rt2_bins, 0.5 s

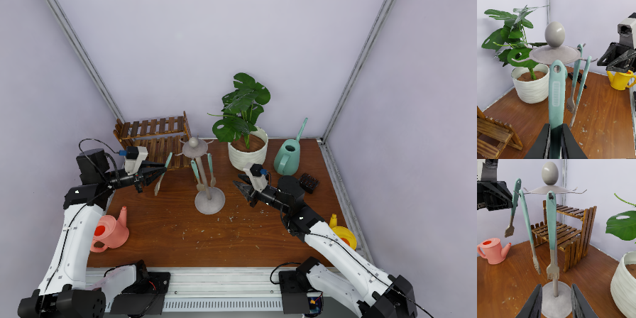R 257 -58 319, 55 83 -9, 83 -55 -1, 29. L 281 192 357, 46 -86 -20, -88 -47 -1, 12. Camera -108 -62 892, 62 0 -78, -1 -100 -1

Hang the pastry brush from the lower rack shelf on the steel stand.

0 128 128 128 128 128 128 172 128 128 128 127 128 128 255
